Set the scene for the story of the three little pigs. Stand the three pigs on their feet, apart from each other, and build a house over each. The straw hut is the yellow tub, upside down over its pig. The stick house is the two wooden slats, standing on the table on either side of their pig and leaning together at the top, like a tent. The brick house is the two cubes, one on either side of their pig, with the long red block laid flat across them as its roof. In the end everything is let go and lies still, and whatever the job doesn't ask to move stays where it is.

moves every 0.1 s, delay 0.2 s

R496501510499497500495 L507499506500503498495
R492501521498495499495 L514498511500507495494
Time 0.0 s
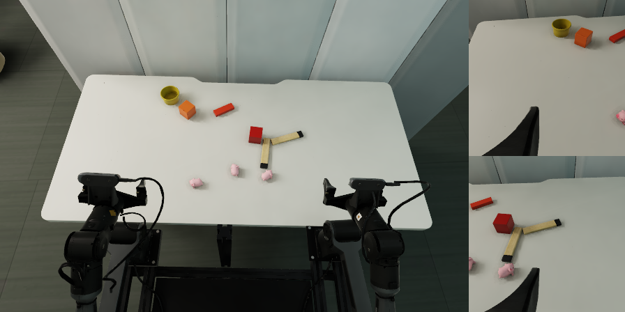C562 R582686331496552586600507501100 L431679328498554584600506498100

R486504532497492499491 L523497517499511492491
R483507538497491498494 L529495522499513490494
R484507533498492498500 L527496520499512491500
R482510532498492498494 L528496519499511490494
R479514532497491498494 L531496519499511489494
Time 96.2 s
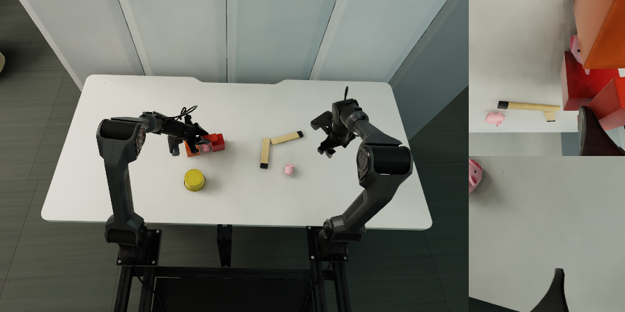C562 R595721375522597494582485555060 L480737395568571518476499597029

L495510498
L495510499
L495509499
L497505499
L499502499
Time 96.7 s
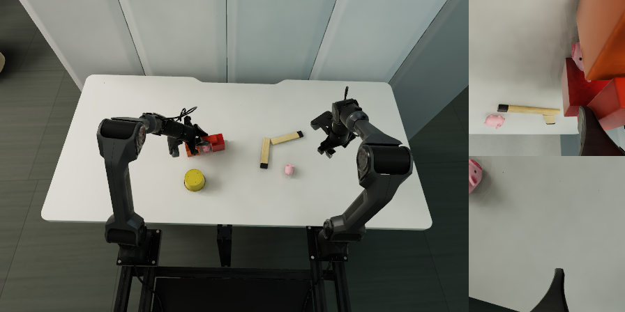C562 R595721375522597494582485555060 L479739395568571518475500597029

hold
hold
L499501500500501500532
L500501500500501500532
L500501500500501500522
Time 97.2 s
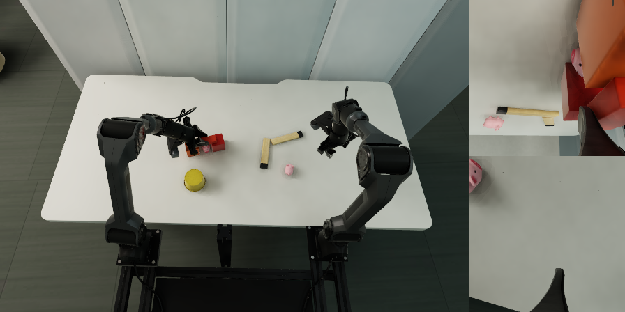C562 R595721375522597494582485555060 L479739395568571518474500597033

hold
hold
hold
hold
L498494500
L495489499
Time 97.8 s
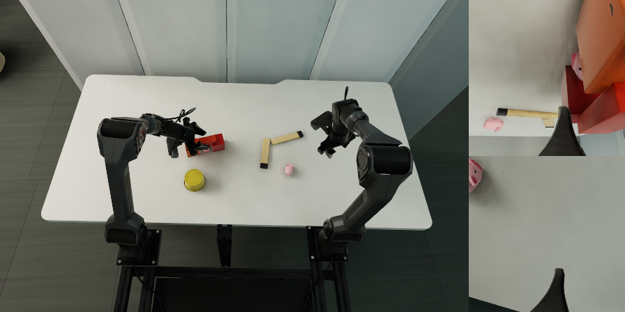C562 R595721375522597494582485555060 L478740395567572518474500597059

L491480497
L488471496501501499500
L491468493502503500500
L495470490502506502500
L504478489503511505500
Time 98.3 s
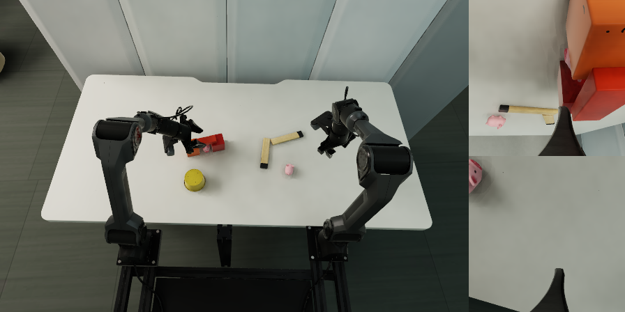C562 R595721375522597494582485555060 L474734395567572518477497597059

L513485489504515507500
L522490491506518508500
L529493492508520509500
L531495493509521509500
L531496494509521509500
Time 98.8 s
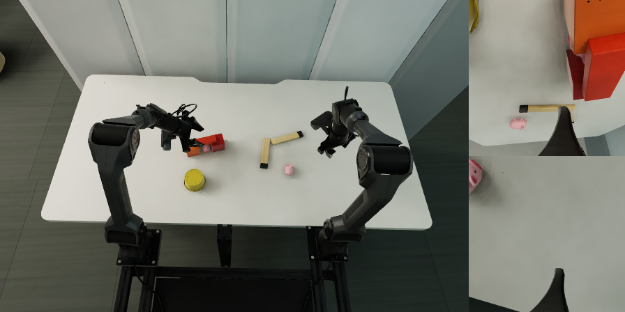C562 R595721375522597494582485555060 L478730391562578510497490599059

L529497496509521510500
L528499497509520510500
L528502496509520511500
L529503495509520511500
L529502495509520510500
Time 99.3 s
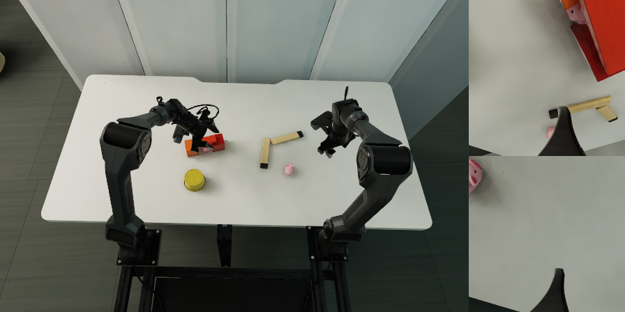C562 R595721375522597494582485555060 L488729389555584502527480594059

L529501496509520510500
L529501496509520510500
L529501495509520510500
L529501493508520510500
L529501493508520511500
